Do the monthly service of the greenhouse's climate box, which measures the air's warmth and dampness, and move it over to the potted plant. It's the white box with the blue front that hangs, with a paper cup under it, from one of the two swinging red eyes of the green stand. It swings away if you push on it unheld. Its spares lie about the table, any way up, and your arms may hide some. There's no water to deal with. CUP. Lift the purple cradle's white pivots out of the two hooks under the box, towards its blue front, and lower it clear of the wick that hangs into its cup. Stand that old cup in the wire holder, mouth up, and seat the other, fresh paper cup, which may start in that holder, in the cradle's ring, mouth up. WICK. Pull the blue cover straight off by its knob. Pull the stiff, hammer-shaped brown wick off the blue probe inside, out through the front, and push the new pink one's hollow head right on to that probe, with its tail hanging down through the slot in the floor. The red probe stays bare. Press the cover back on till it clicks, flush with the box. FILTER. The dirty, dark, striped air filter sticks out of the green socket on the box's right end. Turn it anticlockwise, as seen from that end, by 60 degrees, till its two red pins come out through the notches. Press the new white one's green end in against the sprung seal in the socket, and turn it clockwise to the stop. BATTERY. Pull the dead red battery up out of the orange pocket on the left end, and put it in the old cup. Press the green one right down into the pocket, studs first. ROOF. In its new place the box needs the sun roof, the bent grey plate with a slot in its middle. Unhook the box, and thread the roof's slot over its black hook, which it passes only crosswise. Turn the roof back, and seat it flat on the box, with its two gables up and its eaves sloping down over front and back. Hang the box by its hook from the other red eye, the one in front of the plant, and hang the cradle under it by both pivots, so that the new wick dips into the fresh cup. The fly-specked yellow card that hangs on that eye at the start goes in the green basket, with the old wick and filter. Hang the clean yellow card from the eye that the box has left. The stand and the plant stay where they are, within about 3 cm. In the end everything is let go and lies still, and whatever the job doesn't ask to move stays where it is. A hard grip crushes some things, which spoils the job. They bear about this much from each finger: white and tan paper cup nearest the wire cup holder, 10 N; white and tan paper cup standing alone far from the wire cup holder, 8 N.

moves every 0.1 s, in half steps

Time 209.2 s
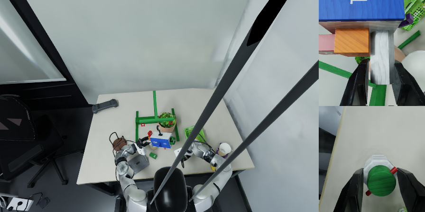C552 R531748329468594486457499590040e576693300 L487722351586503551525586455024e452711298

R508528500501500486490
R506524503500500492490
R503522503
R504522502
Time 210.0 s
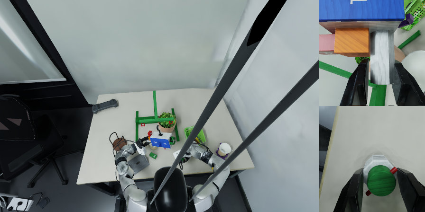C552 R532754329472595485457501590040e575696301 L487722351586503551525586455024e452711298

R503508503
R503504503
R504504502502498496514
R504504502502498496513
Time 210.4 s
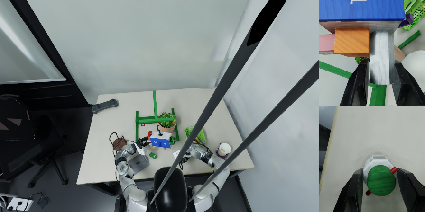C552 R532754329472595485457501590040e575696301 L487722351586503551525586455024e452711298

R504504502502498496511
hold
hold
hold
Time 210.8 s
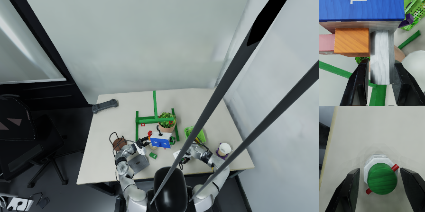C552 R532755329473595486456502590051e574696301 L487722351586503551525586455024e452711298

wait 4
R508464500498504504500
R518430502497506506500
R516430491495516518500
R508452479491522529500
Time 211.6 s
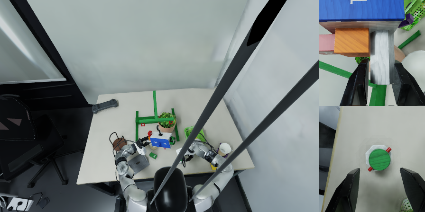C552 R536746329469594487463501593051e578692298 L487722351586503551525586455024e452711298

R501476477492528536500
R495484486495528539500
R493488493498528540515
R496490498501528540515
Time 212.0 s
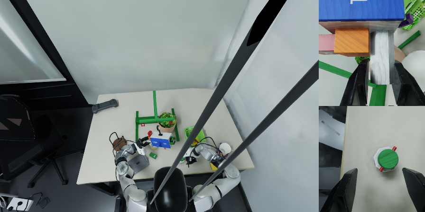C552 R537745326448585490479499598061e583692290 L487722351586503551525586455024e452711298

R497492503504530540509
R497492506505530538500
R497492506507530537500
R498490507508530539500
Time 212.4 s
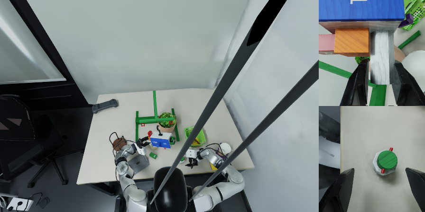C552 R536745326431572502497495600065e586692284 L487722351586503551525586455024e452711298

R500492506506530540500
R501490507506530540500
R502494509506530540500
R504496510508530539500
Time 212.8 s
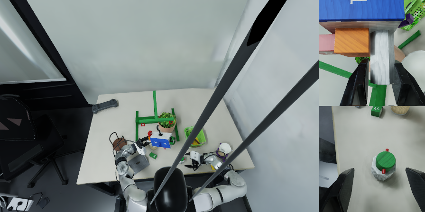C552 R537746326418555517516494599065e587695280 L487722351586503551525586455024e452711298

R502510511508528541500
R502518511508526539500
R505516509506520527500
R510516508505516517500
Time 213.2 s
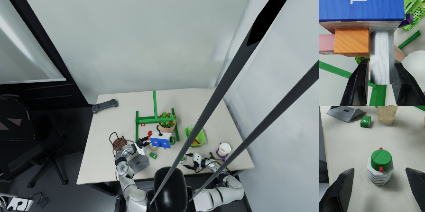C552 R536748328412537530530495595065e587703278 L487722351586503551525586455024e452711298

R508516503502512514500
R506520500501510513500
R507516499499510511500
R507516499498510510500
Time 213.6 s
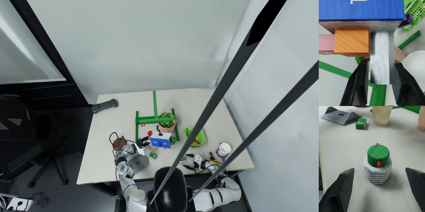C552 R536751329411530535535496593065e585708277 L487722351586503551525586455024e452711298

R507516499499510511500
R507516499501508510500
R507512499500506506500
R507506496
